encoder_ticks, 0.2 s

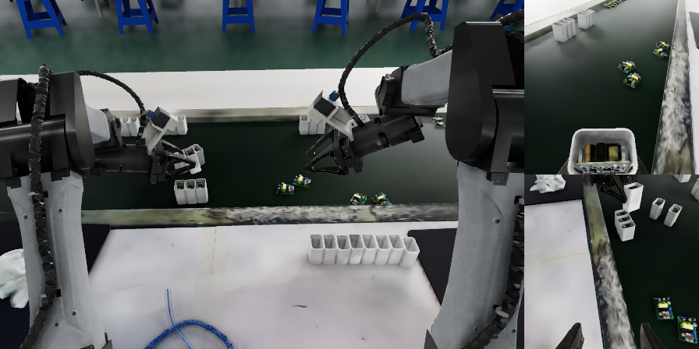R joints -5 117 83 -48 -57 -77, 413 -94 162, 15 83 -53, 98 -21 -4, 44. L joints 15 141 98 -32 69 67, 506 169 94, 33 -88 -34, -92 -38 10, 35. Camera -109 11 573, 76 -1 -65, -2 -100 -1
1994,3379,2998,1503,1397,1168,44,2216,3648,3167,1679,2837,2811,35

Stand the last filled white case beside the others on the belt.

1985,3381,3012,1456,1418,1159,45,2244,3651,3213,1755,2784,2727,29
